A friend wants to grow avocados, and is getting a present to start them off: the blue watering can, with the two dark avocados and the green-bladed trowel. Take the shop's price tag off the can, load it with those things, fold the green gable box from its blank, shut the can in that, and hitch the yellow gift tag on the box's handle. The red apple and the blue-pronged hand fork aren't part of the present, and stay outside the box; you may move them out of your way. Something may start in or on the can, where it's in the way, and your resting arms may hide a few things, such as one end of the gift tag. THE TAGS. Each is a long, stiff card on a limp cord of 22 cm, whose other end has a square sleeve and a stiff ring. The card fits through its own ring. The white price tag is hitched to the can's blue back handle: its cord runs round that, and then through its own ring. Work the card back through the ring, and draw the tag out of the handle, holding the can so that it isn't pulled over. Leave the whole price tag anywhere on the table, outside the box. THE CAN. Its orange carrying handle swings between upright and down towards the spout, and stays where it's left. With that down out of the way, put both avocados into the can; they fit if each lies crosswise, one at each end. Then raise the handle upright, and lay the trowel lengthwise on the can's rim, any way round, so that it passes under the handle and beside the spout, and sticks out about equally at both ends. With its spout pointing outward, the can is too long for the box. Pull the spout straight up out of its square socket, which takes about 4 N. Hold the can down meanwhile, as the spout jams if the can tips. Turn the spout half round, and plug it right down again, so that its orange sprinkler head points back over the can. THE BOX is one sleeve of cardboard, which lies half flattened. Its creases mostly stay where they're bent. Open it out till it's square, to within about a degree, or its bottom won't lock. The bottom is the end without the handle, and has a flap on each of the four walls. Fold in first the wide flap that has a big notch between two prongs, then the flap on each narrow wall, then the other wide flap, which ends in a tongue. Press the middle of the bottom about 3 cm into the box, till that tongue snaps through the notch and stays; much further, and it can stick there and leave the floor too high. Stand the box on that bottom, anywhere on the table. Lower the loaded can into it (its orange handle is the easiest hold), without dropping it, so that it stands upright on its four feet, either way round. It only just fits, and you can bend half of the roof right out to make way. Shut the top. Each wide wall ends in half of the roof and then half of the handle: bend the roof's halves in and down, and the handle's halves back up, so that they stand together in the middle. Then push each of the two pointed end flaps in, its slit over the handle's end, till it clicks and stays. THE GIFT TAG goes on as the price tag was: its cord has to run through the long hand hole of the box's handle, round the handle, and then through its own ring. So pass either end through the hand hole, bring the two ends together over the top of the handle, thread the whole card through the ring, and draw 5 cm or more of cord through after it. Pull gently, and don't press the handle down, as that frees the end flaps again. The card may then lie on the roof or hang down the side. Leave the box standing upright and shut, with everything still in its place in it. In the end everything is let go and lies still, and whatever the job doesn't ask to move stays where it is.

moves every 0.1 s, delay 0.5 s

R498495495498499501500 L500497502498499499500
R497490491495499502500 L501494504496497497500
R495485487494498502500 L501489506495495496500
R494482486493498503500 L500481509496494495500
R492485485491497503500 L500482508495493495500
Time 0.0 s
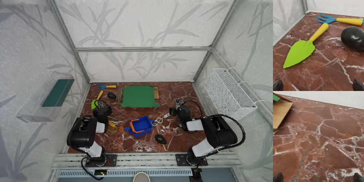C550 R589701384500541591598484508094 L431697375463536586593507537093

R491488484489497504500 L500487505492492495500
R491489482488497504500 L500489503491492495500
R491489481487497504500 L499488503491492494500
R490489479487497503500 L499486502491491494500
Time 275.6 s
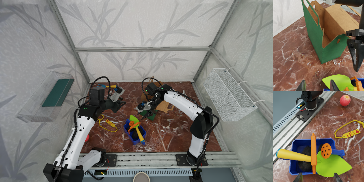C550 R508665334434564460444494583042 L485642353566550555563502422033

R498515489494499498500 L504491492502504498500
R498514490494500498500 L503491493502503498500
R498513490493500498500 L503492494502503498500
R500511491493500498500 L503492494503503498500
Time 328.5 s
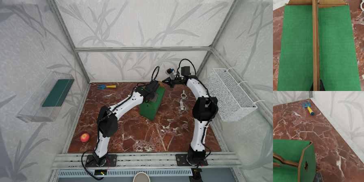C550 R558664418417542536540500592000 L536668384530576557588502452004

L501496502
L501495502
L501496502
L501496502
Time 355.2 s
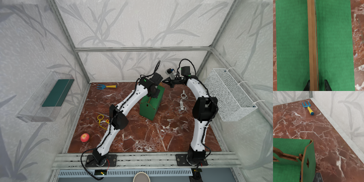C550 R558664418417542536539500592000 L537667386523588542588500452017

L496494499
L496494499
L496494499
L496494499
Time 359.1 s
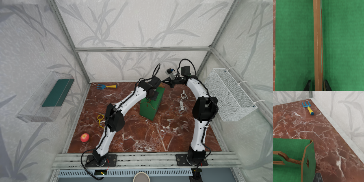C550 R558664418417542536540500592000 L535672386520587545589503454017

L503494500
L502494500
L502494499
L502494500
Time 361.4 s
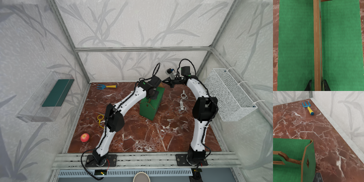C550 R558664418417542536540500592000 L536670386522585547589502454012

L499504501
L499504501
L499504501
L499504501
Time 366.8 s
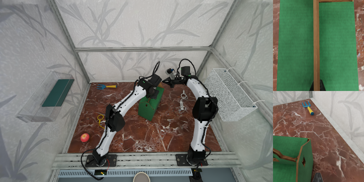C550 R558664418417542536540500592000 L535667385522586545589502454005

L491498497
L490499497
L489499497
L489499498
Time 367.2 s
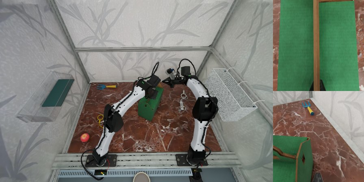C550 R558664418417542536540500592000 L534668385522586546589502454005

L490499498
L491498498
L491499498
L491498498
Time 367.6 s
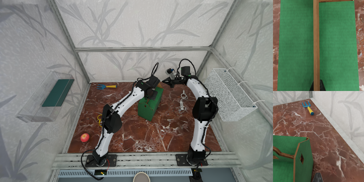C550 R558664418417542536540500592000 L533668384523585547588502453005

L491498498
L491498498
L491498498
L491498498
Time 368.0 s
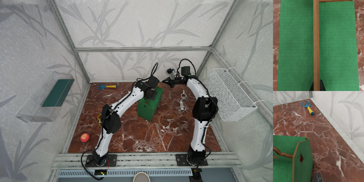C550 R558664418417542536540500592000 L533668384524585547588501453005

L492499498
L493499499
L495499499
L496499499
L497499499
L497499499
L497499499
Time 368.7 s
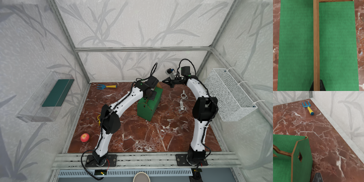C550 R558664418417542536540500592000 L532668384524585547588501453005

L497499499
L497499499
L497499499
L497499499
L497499499
L497499499
L498499500
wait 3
L500500500500500500519
L500501500500500500519
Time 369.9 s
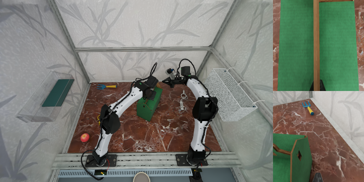C550 R558664418417542536540500592000 L531668384523585546588502453005

L501500501500500499515
L504502502
L505504501
L506505501
L505493500
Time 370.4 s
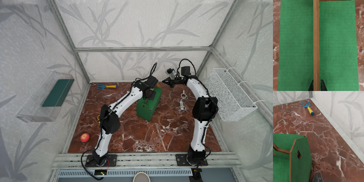C550 R558664418417542536540500592000 L530668383523586546588502453015

L504481498
L505471498
L505475498
R492500498 L503489494498501502500
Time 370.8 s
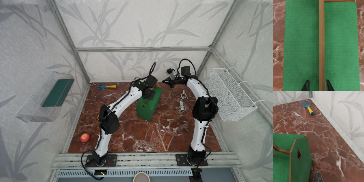C550 R558664418417542536540500592000 L529667383522586547589502454022

R485500497 L502504491496501504500
R480500497 L502518490496501504500
R476496495501499499500 L502516490499501502500
R481491497 L502512489503501499500
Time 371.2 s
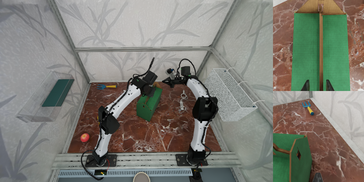C550 R558664418417542536540500592000 L528654383526582550589500454022

R490489498 L506501490507501495500
R498490500 L510494491511502492500
R500490500 L512494493512502491500
R500490500 L511498492512501491500
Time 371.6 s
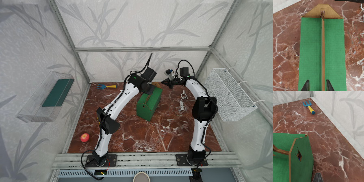C550 R555667418417543535539502592000 L525649380524583550589502454022

R500490499 L511499493512501491500
R500490499 L510499491513501490500
R500490499 L510497490514501490500
R500491499 L508495488515501489500
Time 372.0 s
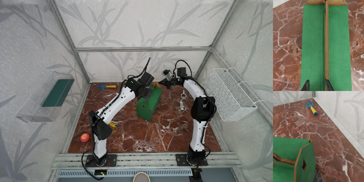C550 R551667417416543534538501593000 L521651374523582552589504454022

R500490499 L508494487516501488500
R500491499 L506495486517501488500
R500491499 L506495485517500488500
R500491499 L508500488517500488500
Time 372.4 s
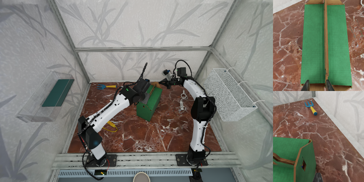C550 R551667417416543534538501593000 L518651368527576559589504454022

R500491499 L509506491516500488500
R500491499 L511515497513500490500
R500491499 L514518502511501491500
R499494500 L517516505510501492500
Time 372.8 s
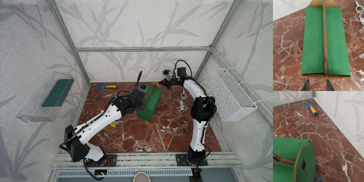C550 R551667417416543534538501593000 L513650360532566568589504454022

L517509505508502493500
R499502500 L517505504507502493500
R499503500 L516503503507502494500
R499503500 L515507502506502495500
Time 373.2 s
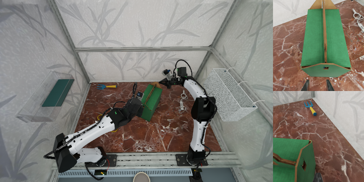C550 R552665417417543535538500592000 L510655354536555576589504455022

R498503500 L514510501505503496500
R498503500 L513509501504503496500
R498503500 L513509501504503497500
R498502500 L513508501504503497500
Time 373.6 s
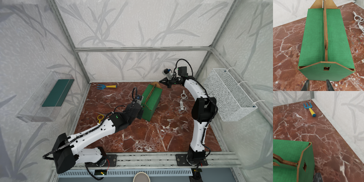C550 R552664417417542536539499592000 L511659354537550579590503456022

R499502500 L513507501504503497500
R498502500 L513505501504503497500
R498502500 L513503501503503498500
R498502500 L513502500503503498500
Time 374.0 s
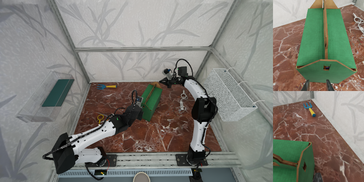C550 R552664417417542536539499592000 L511662354537547580590503456022

R498502500 L512503500502503498500
R498502500 L512503500502503498500
R499502500 L512504500502503499500
R499502500 L512504500502503499500
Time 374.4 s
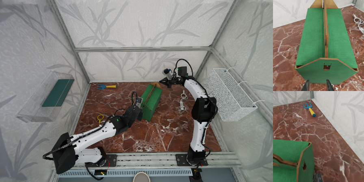C550 R552664417417542536539499592000 L511663354538546580590502456022

R499502500 L512504500502503499500
R500502500 L512504500502503499500
R500502500 L512504500502503499500
R500502500 L511504500502503499500
R500502500 L508505500
R500502500 L505504501
R500502500 L504501501
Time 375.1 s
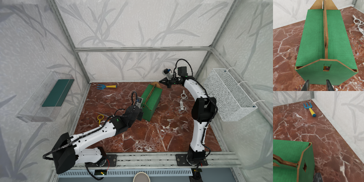C550 R551664417417542536539499592000 L511663354538545581590502456022

R500502500 L504502500
R500502500 L504503500
R500502500 L504503500
R500502500 L503503500
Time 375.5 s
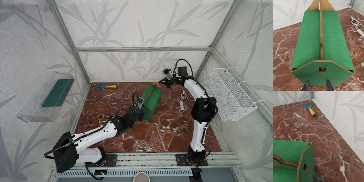C550 R551664417417542536539499592000 L513664354540543581589502455022

R500502500 L503503500
L503503500
L503503500
L503503500
L503503500
L503503500
L503502500
L502501499
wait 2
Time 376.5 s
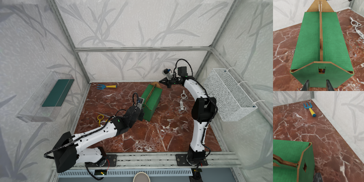C550 R551664417417542536539499592000 L513663354540543581589502455022

hold
hold
R496502493 L505501506
R493502486 L509502512499499499500
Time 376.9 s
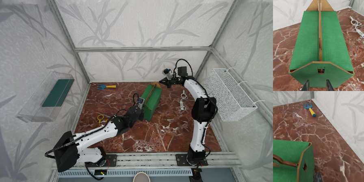C550 R551664417417542536539499592000 L514664355540543581589503454022

R491499483 L510501515
R491486485503500501500 L510495515
R493476490507500501500 L508485515502499496500
R493476489506500502500 L506482515503499496500
R494481491505500501500 L504485512503499496500
R493485491503500501500 L504487512502499497500
R492486491503500501500 L504487512502499497500
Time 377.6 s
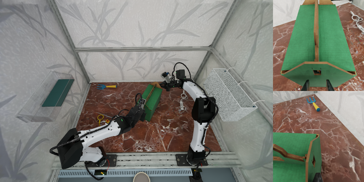C550 R550671413417545532538504592000 L516669356540546579588504453022

R493486490503500501500 L504487513502499497500
R493486489503499501500 L504487513502499497500
R493485490503499501500 L504486513502499497500
R492487489 L504486513502499497500
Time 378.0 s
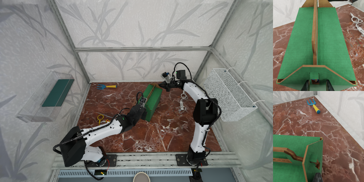C550 R549668411417544534539501592000 L518668358540546579588503454022

R493488490 L503485512502499497500
R493489491 L502487511502499497500
R493490491 L501488510502499497500
R493491491 L501488509502499498500
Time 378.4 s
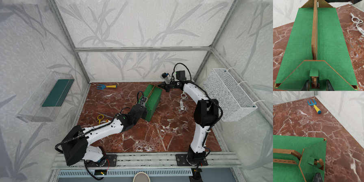C550 R548667409417544535539501592000 L519668359540546579588503453022

R494491491 L500489509502498498500
R493491491 L500489509502498498500
R493491491 L500489509502498497500
R493491491 L500489509502498497500
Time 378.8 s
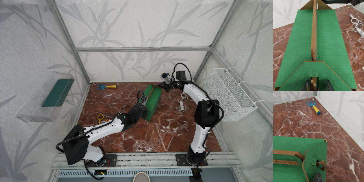C550 R548667408418544536540499592000 L520667360541546579588503453022

R493491491 L500489509502498497500
R493491491 L500489509502498498500
R494492492 L500489509502498498500
R495494493 L500490508502498498500
R497498495 L500491507
R499501497 L499492507
R499501497 L499492507
R499501497 L499492507
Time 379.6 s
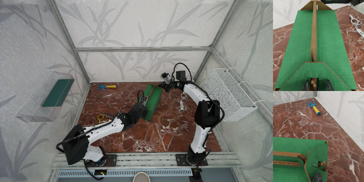C550 R547665408418544537540498592000 L520667361541545579588503453022

R499501497 L499492507
R499501497 L500492507
R499501497 L500492506
R499501497 L499495504
R499501497 L499497503
R499502497 L499498502
R499502497 L499498502
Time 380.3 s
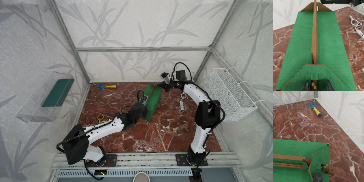C550 R546664407418543537539497592000 L520666361541545580588502453022

R499502497 L499497502
R499502497 L499498502
R499501497 L499498502
R499501497 L499498502
R499501497 L498498502
R499502497 L499498502
R499501497 L499498502
R510500502 L492493490
R521498506 L486489478
R531495508 L478486468
R538496512 L471488460498500501500
R536500502503502498500 L462503467495500503510
R528503488504503497500 L455519476492500506510
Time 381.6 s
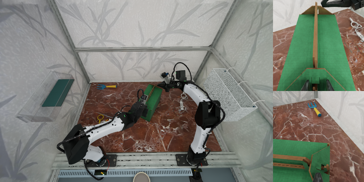C550 R546664407417543536539498592000 L520665362541544580589502454022

R517504481504502497500 L457529483490501508506
R513493474507502497500 L458534488489502509500
R513484474510502497500 L460533490489505509500
R513486476510502497500 L465532490490506508500
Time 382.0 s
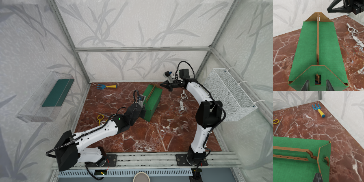C550 R552661405415541532536503593000 L515657355543538582589501454024

R511489476510503497500 L468530489490507508500
R509494475509503497500 L472529487490508507500
R508497477508504496500 L474528487491508507500
R502496479509504496540 L475529486491508506500
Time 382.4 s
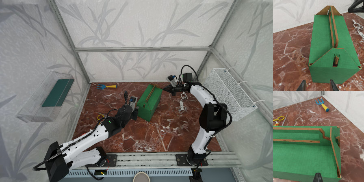C550 R556664395415543529536509593000 L502659353539542582590500456032

R495497480509504496540 L477528486491508506500
R491500481508504496533 L479527486491508505500
R486501484508505496508 L480525486491508504500
R485502488508507496500 L482525486491508504500
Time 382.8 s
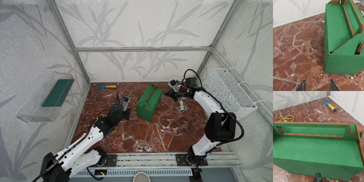C550 R556662381414542529535508593000 L490663355537548579590502456032

R482504490507508496500 L482525486491508504500
R490501501508509496500 L490522485491508503500
R489499504508509496500 L490523485491508503500
R487499503508510496500 L489523485491508502500
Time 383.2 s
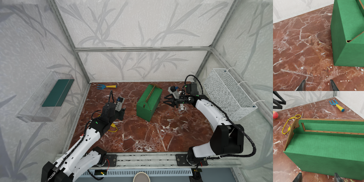C550 R552662367413541527533507594044 L480666355536552577590504456032

R481501495508509496500 L483523487491507502500
R489498503508510497500 L491521486492507502500
R490497506509512498500 L491522486491508502500
R487497505509512498500 L488522486491508501500
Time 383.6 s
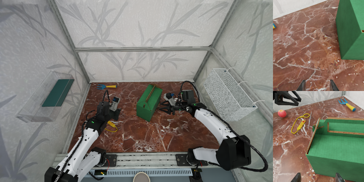C550 R544664356412541525531507595046 L473669356535556575589505454032

R484498502509511499500 L484522488491507501500
R480495501509511499500 L481522488491507501500
R479494505509513500500 L480520488491509501500
R483492510509513500500 L486516488492508500500
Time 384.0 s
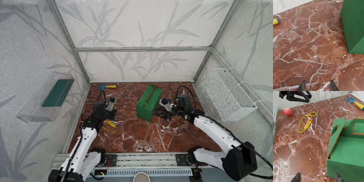C550 R537666347413543523529507595046 L466671356534559573588506453032

R480494515509515500500 L484514489492509500500
R475494518509516500500 L482513490493510500500
R477493519509515501500 L484512490493509499500
R474497524508515500500 L484515489493509499500
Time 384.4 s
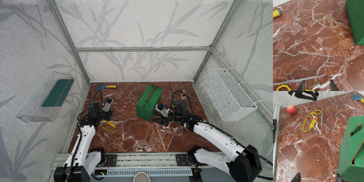C550 R530669337413545522528507596046 L458677357533564569588506453032

R472498531508517499500 L485517488493510499500
R467498532508516499500 L481518490493509498500
R463492533508515501500 L480524490494508497500
R462483539510516503500 L484526489495508496500
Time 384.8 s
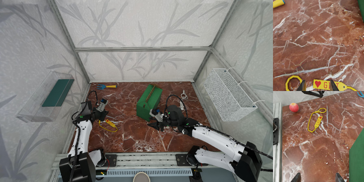C550 R522672330415548522528506596046 L447681357530570565587507452032

R460481541510516504500 L484528489496507496500
R470479538511515505500 L494518491498507496500
R470481537510514504500 L494519494500507496500
R468484537509514503500 L493520496501506495500
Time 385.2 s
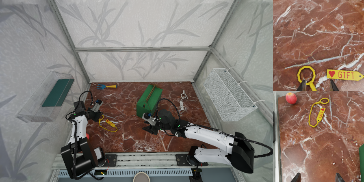C550 R514681328421557522532507595046 L436686358529574561586507449032

R460486538509514502500 L487527496501505495500
R456492537508514501500 L495520495500504494500
R456496536507514500500 L505507496501505495500
R461495535507514500500 L513497497502505494500
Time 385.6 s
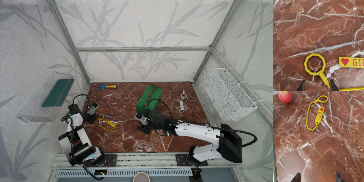C550 R505684331424560525536507593046 L427696356530577556585506447032

R462497535506514500500 L515496497501504494500
R460498535506514499500 L515497496500503493500
R464498534506514499500 L515497495500502492500
R462501533506513498500 L516497494499502492500
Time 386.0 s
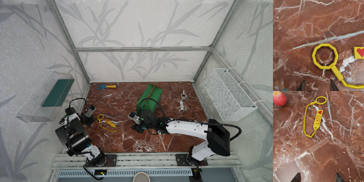C550 R494686333428564527540506592046 L419704356530578555584506446032

R462503533506514498500 L516498494499502492500
R468501532507513499500 L516498494499502492500
R469506530507512499500 L516498494499502492500
R470509529507511499500 L516498493499502492500
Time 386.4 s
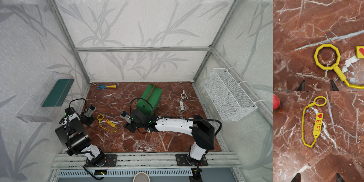C550 R480690337433568529544506589046 L419703357529577556583509445032

R467508530507511500500 L516498493498502492500
R470510528508510501500 L516498493498502492500
R476509526508510501500 L516498493498502492500
R479506526509509502500 L516498493498502492500
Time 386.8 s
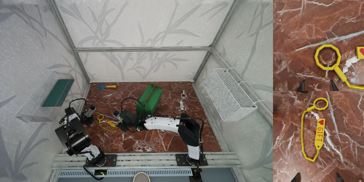C550 R471694338437572530548505588046 L419703357529577557583509445032

R481503527509509503500 L516498493498502492500
R483501527509508504500 L516498493498502492500
R484499527510508504500 L513499494498501494500
R484498526510508504500 L509499495499501496500
